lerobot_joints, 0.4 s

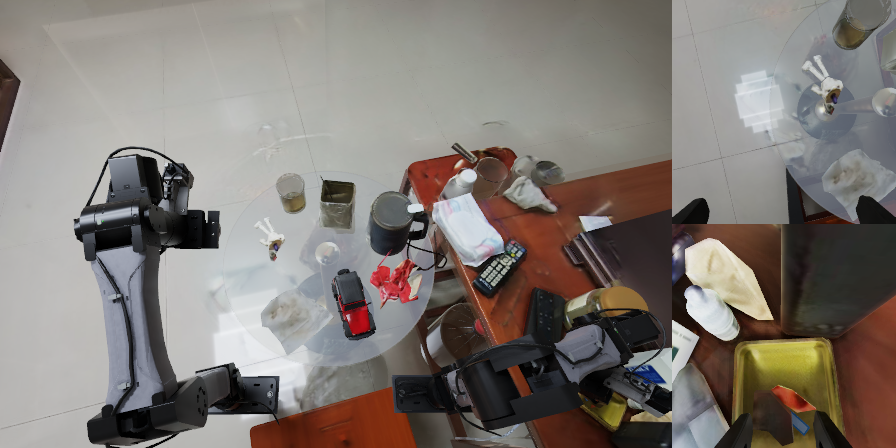R joints -73 78 49 -37 37 53, -8 -547 112, -47 -47 -74, -71 70 1, 40. L joints 12 78 99 -85 7 11, 276 283 299, 44 -1 -90, 0 -100 1, 92. Camera -41 16 898, 48 -2 -87, -1 -100 2
{"right_j1.pos": -73.4, "right_j2.pos": 78.1, "right_j3.pos": 49.2, "right_j4.pos": -37.2, "right_j5.pos": 36.7, "right_j6.pos": 52.9, "right_grip.pos": 44, "left_j1.pos": 12.4, "left_j2.pos": 77.5, "left_j3.pos": 99.1, "left_j4.pos": -85.1, "left_j5.pos": 6.8, "left_j6.pos": 10.6, "left_grip.pos": 100}

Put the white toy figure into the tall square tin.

{"right_j1.pos": -74.2, "right_j2.pos": 74.7, "right_j3.pos": 64.7, "right_j4.pos": -67.7, "right_j5.pos": 25.9, "right_j6.pos": 56.6, "right_grip.pos": 42, "left_j1.pos": 12.4, "left_j2.pos": 77.5, "left_j3.pos": 99.1, "left_j4.pos": -85.1, "left_j5.pos": 6.8, "left_j6.pos": 10.6, "left_grip.pos": 100}
